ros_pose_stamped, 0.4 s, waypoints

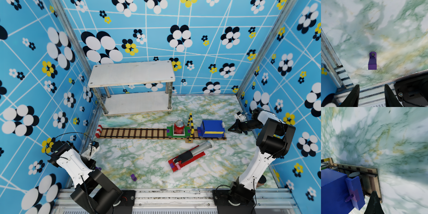R 381 -392 45, 22 56 -80, -18 -78 -60, 0. L 128 436 109, 13 -4 -99, -34 -94 -1, 39. Camera -115 62 894, 64 1 -77, 0 -100 -1
right_pose: {position: {x: 0.3811, y: -0.3917, z: 0.0450}, orientation: {x: -0.940, y: 0.123, z: -0.075, w: 0.309}}
right_gripper: {position: 0.0000}
left_pose: {position: {x: 0.1280, y: 0.4360, z: 0.1091}, orientation: {x: 0.983, y: -0.170, z: 0.067, w: 0.008}}
left_gripper: {position: 0.0395}

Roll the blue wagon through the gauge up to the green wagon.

right_pose: {position: {x: 0.3700, y: -0.3789, z: 0.0458}, orientation: {x: -0.931, y: 0.129, z: -0.048, w: 0.338}}
left_pose: {position: {x: 0.1282, y: 0.4360, z: 0.1092}, orientation: {x: 0.983, y: -0.171, z: 0.068, w: 0.009}}
left_gripper: {position: 0.0386}
